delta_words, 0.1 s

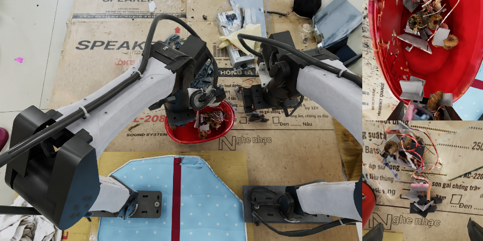R 200 620 274, -1 99 13, 99 -1 11, 90. L -30 592 237, 5 100 0, 23 -1 -97, 39. Camera 716, -5 94 35, 100 5 0

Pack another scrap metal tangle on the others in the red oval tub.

R right 0 open 1 L right 2 down 6 near 1 tipaway 0 close 39
